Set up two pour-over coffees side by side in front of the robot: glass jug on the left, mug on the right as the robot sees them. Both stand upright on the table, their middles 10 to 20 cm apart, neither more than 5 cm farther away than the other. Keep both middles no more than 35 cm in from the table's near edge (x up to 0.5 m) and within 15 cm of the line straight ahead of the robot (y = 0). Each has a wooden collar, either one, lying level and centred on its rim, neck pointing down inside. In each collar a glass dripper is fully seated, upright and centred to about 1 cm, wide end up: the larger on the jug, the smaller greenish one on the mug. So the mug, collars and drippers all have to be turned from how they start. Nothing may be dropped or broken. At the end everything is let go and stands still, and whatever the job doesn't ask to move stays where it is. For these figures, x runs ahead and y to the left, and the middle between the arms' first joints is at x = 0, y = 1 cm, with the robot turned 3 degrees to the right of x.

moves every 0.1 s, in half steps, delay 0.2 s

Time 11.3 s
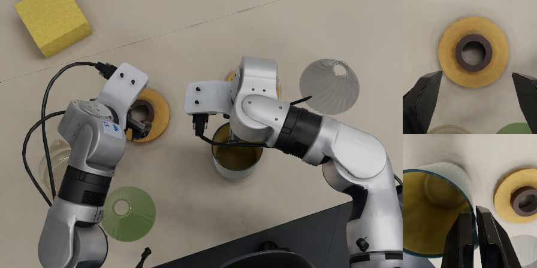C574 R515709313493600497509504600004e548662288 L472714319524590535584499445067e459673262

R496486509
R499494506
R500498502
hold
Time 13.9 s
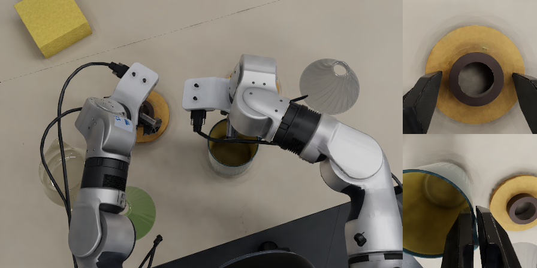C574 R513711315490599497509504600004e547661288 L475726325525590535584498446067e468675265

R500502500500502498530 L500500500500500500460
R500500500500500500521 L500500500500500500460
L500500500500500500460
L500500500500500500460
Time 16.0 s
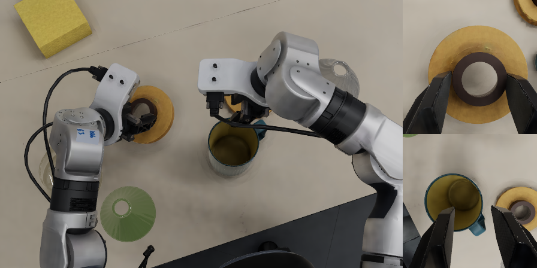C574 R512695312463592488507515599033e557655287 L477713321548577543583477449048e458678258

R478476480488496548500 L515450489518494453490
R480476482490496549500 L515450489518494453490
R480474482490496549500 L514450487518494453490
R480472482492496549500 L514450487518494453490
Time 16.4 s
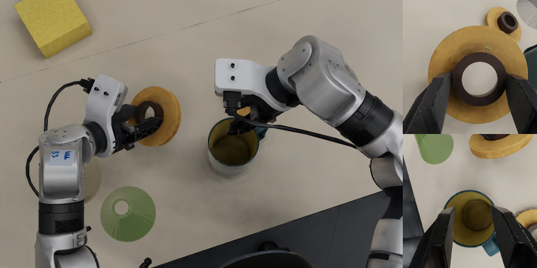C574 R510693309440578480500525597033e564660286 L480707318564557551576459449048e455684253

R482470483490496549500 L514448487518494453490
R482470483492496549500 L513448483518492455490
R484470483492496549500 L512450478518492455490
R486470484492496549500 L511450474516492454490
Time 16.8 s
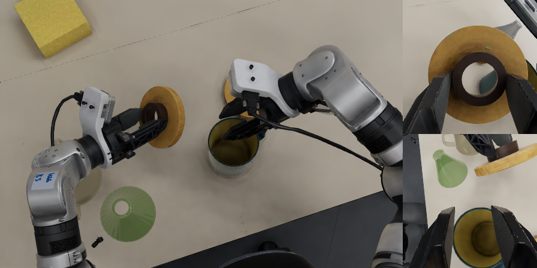C574 R507691306422557475492531595033e569667283 L483701316574534557565444449048e456690248

R484468483489496551500 L509450471516490454490
R486470484490496549500 L508452469515490456490
R489472487491498543500 L507456471516492463490
R492474490494498533500 L504464476513494472490
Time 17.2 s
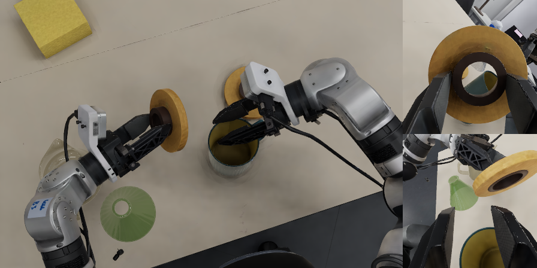C574 R505688304410532471482534592033e572674280 L485695312576509564551432448048e460698242

R494478490495498528500 L505472481510496478490
R496482491494498523500 L504478483507498479490
R496486491494498523500 L506482483507498481490
R496486491495498521500 L507484481504498483490
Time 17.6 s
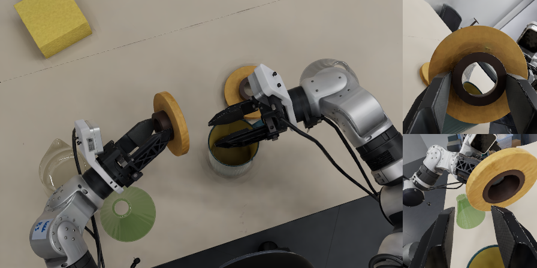C574 R504686303406514470476534591033e572679278 L486689309573492567542428445048e465702239

R496488493496498517500 L506486483506500485490
R498486493496498517500 L506488485505500487490
R498488491496498517500 L506488485505500487490
R500490494497498512500 L505488487504500491490
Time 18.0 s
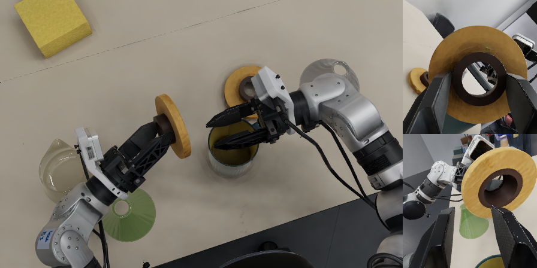C574 R503685302405504470473534590033e572682277 L487687307571483569536425444048e468704237

R500492494498498508500 L504494491501500494490
R499494496 L504498493
R499492496 L506500493
R500494494 L506500493
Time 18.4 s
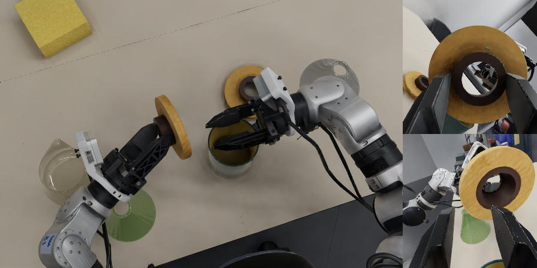C574 R503684302405500470471533590033e571683277 L487686306569479569534425443048e470705236

R499494496 L506500493
R499496496 L505500495
L505500497
hold
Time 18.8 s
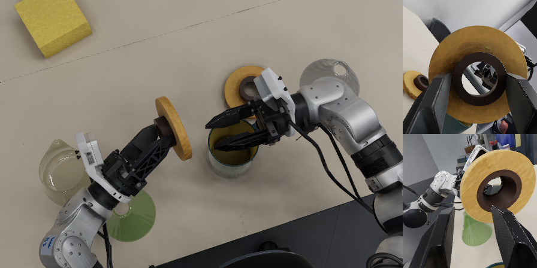C574 R503684301405498469470533589033e571684276 L487686305569479569533425443048e470705236

hold
hold
hold
R488504497500498500519
R477506494500498502519
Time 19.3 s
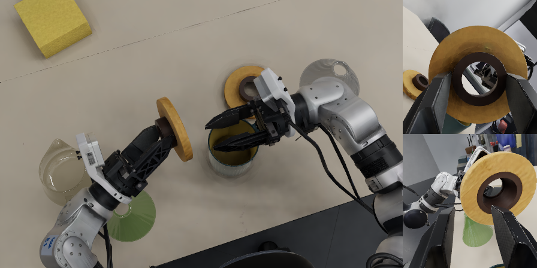C574 R503683301405497469470533589033e571684276 L488686305569478569533424443048e470706236

R463508491500498502509
R459508490
R462506488502498499500
R477504492
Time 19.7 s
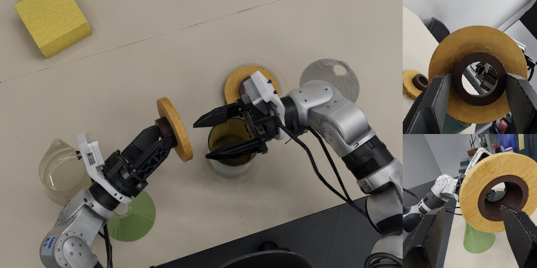C574 R499684300405495468468534589051e569685277 L488686305569478569533424443048e470706236

R481504493
R481504493
R480502491
R480502491
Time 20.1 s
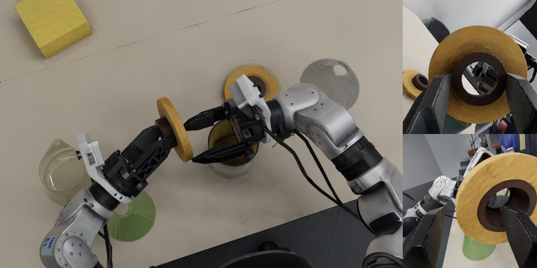C574 R494684298406495467468533589051e566686277 L488686305569478569533424443048e470706236

R482502491
R482502491
R484502492
R487502493
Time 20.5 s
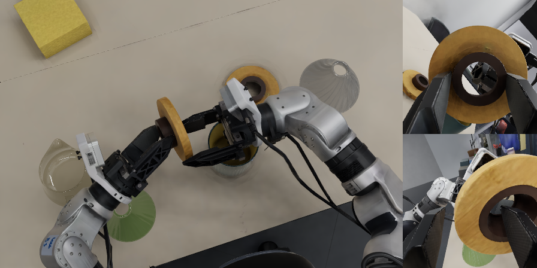C574 R491684297406495468468533589051e565687277 L488686305569478569533424443048e470706236

R493502496
R497502497
R497502497
R497502497
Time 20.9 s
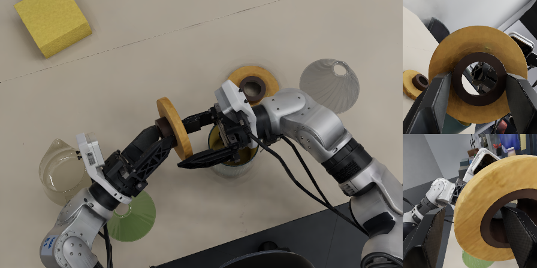C574 R490684297406495467468533589051e564687277 L488686305569478569533424443048e470706236

R497502497
hold
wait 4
R500500500500500500460
R500500500500500500460
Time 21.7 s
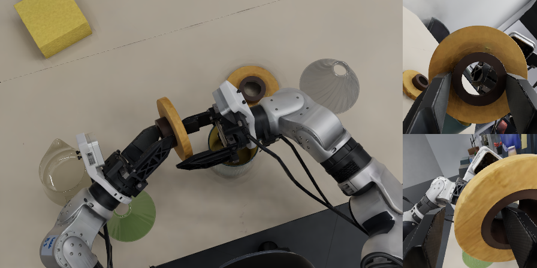C574 R489684296406496467467533589051e564687278 L488686305569478569533424443048e470706236

R500500500500500500463
R500500500500498502467
R500500500500498502467
R500500500500500500467
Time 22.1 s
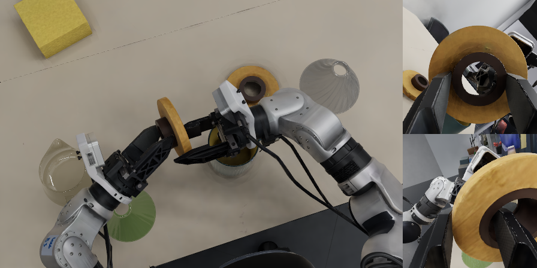C574 R489684296406496467468533589033e564687278 L488685305569478569532425443048e470706236

hold
hold
hold
hold
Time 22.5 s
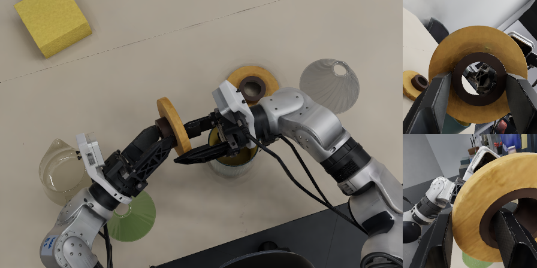C574 R489684296406496467467533589033e563687278 L488685305569478569532425443048e470706236

L500502500500500500527
L500502500500500500527
L500500500500500500522
hold
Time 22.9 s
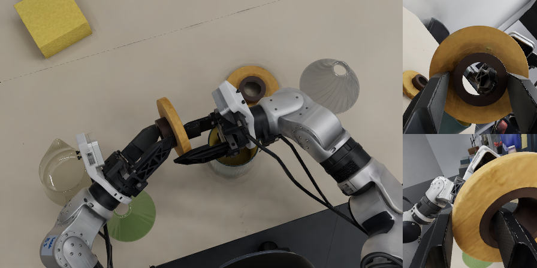C574 R489684296406496467467533589033e563687278 L488685305569478569533425443061e470706236

hold
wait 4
R511500505 L490504491
R521500507 L482506483
R530500512506498491490 L470510472499502510500
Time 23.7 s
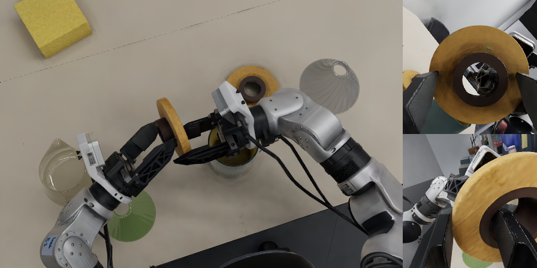C574 R489684296406496467467533589032e564686278 L488686305569478569532425443074e470705235

R534500513512496485490 L465508466499504518500
R523504508517494473490 L474504473500508531500
R510508501521492466490 L484500482499508537500
R503510497524490463490 L491502487497510543500
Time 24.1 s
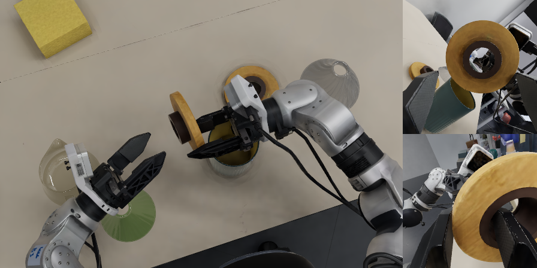C574 R495684299406504466469531590032e566683279 L483688300572484567537427443074e465704232

R502512499524492461490 L495502488497510543500
R502512499522492460490 L492504490497510545500
R502512499522494460490 L492506490497510545500
R504514501524494461490 L490506489499510545500
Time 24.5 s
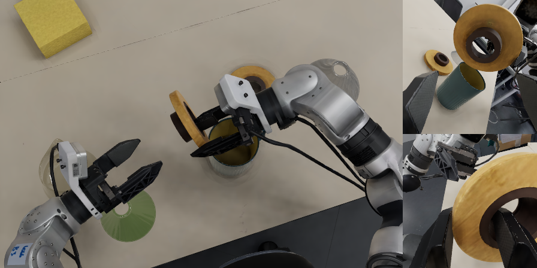C574 R495685299411529464470524592032e567676282 L481688298578505562551437441074e456699232

R505514503525494459490 L490504491499508545500
R507512504525494459490 L486506488497508545500
R507512504525496459490 L485508488497508545500e458446494
R511514507524496461490 L478516480493508544500e459442483
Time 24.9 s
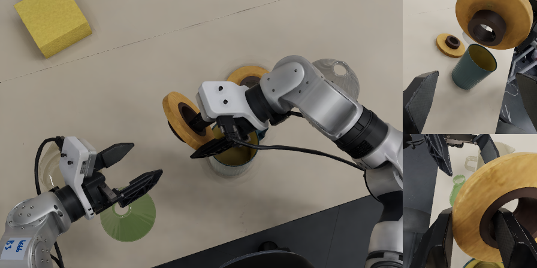C574 R495686298423554466470516594032e564667285 L481689296578528556562452437074e449692233

R514514510524496461490 L477514476494510542500
R524518512526494461490 L474518473494510542500
R531522514528494462490 L469518469494508542500
R539524518528494462490 L464520470493506544500
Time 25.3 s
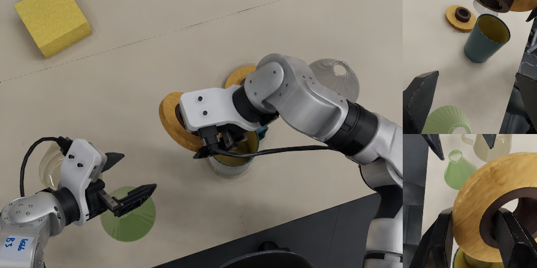C574 R497687298439574472468509594032e560660287 L478693291571551548568467434074e443683230

R542524521530496462490 L464520470493508544500
R546522524530496462490 L464522472493508544500
R546522524530494464490 L463520474495508544500
R530514518520498476490 L472510487499504529500
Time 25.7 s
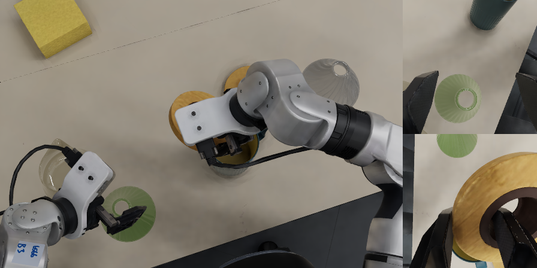C574 R503691300459590483464501593032e559654287 L473697284559572538569480431074e440675227

R529512518520498478490 L474506489499502527500
R528510520522498477490 L473506491499502527500e496466491
R528508521522498479490 L471506491499500527500e496464491
R526508519519498480490 L480502497502500517500
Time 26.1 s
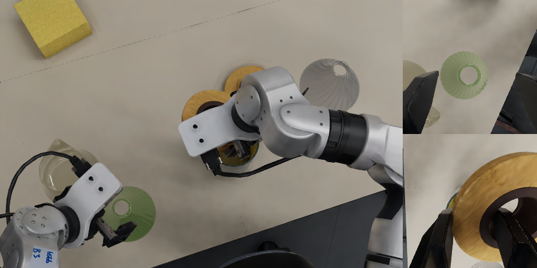C574 R509694301475596493460496591032e559651287 L470701279546583531568490427074e438670226

R522506518517500484490e497476495 L487498501503500511500
R518504517516500486490e497476495 L484494506506498510500
R519506515512500486490 L484492506504496509500
R515506512509500490490 L483492508504496507500
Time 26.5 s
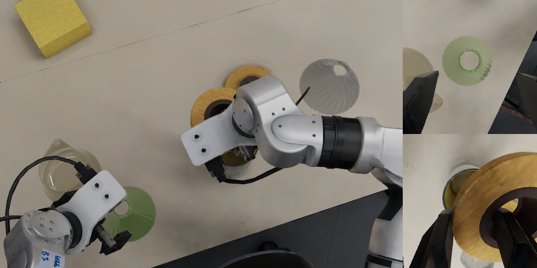C574 R512695303486599502456492589032e558649286 L468703277539588528566494425074e438666225

R513502516513500491490 L485492509505496505500
R512500518515500491490 L485490511507494504500
R508498517512502495490 L484490513507494504500
R503496513507502498490 L486488513507494504500
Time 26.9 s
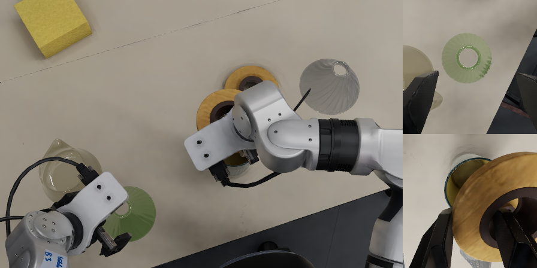C574 R515697303493600506453492588032e558647286 L468704276537589527566495425074e438665225

R501494513506504500490 L486486513507496504500
R498494514506504500490 L489490512505496503500
R499494512506504501490 L492494508
R499494512506502501490 L497496505
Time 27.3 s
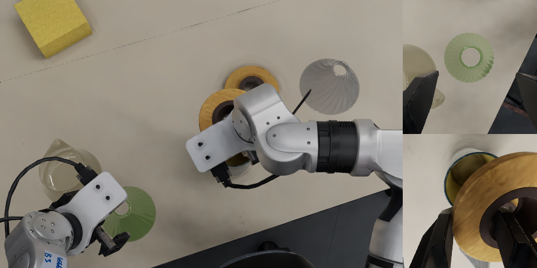C574 R516697303495600507453491588032e558646286 L467703277536589528567497425074e438665225

R499494510
R500496508
R499496506
hold
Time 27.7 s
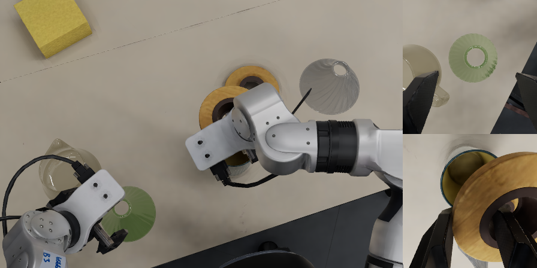C574 R516697304495599509453489588032e558646286 L467702277535589530567499426074e438665225

hold
hold
hold
R502508492 L503508503500500500474
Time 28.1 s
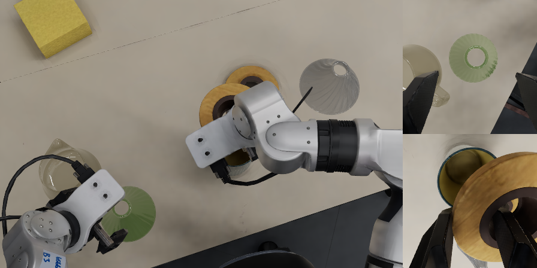C574 R516697305495599510454489588032e558646286 L467702277535589530567499426074e438665225

R502516484 L507516506502500500474
R505530472 L510530509502500500486
R506538468 L510536509
R505532472 L511532507
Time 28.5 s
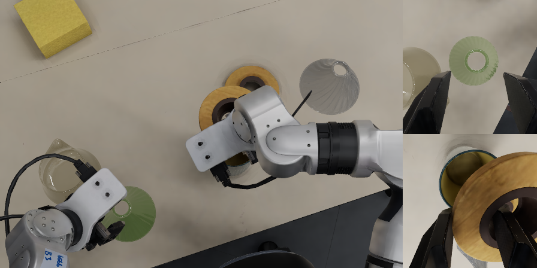C574 R516698304494599511454488588032e558647286 L467703278535588531567499426049e438667226

R503528480 L507528504
R502526486 L507524506
R501526488 L507522506
R502518490 L505518503
